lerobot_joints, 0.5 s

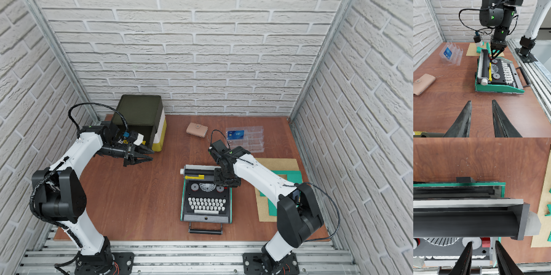R joints 33 92 72 -63 4 36, 269 -145 111, 13 1 -99, -6 -100 -1, 31. L joints 1 103 86 -75 70 92, 333 156 225, 2 -94 -34, -100 -2 0, 31. Camera -124 -56 905, 63 -1 -78, 0 -100 1
{"right_j1.pos": 33.1, "right_j2.pos": 91.8, "right_j3.pos": 72.2, "right_j4.pos": -62.9, "right_j5.pos": 4.2, "right_j6.pos": 36.0, "right_grip.pos": 33, "left_j1.pos": 1.3, "left_j2.pos": 103.4, "left_j3.pos": 85.9, "left_j4.pos": -74.6, "left_j5.pos": 70.1, "left_j6.pos": 92.4, "left_grip.pos": 33}

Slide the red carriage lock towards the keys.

{"right_j1.pos": 32.6, "right_j2.pos": 93.7, "right_j3.pos": 72.1, "right_j4.pos": -63.3, "right_j5.pos": 3.7, "right_j6.pos": 35.0, "right_grip.pos": 33, "left_j1.pos": 1.3, "left_j2.pos": 103.4, "left_j3.pos": 85.9, "left_j4.pos": -74.4, "left_j5.pos": 70.0, "left_j6.pos": 92.4, "left_grip.pos": 33}
